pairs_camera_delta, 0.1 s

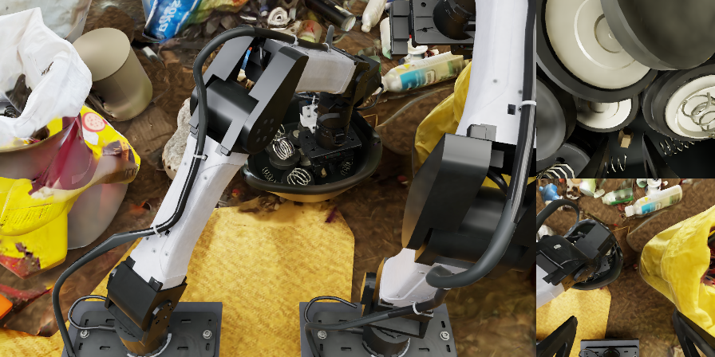R 215 -167 632, 0 18 98, 100 -1 0, 92. L 109 -18 938, -2 60 80, 94 -26 22, 31. Camera 754, 1 -62 -79

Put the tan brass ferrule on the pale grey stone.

R: position x=+0 y=+0 z=+0 rotation rx=+0.1 ry=+0.0 rz=+0.0 | L: position x=-2 y=+4 z=+3 rotation rx=+0.0 ry=+0.6 rz=+0.8 grip=-1
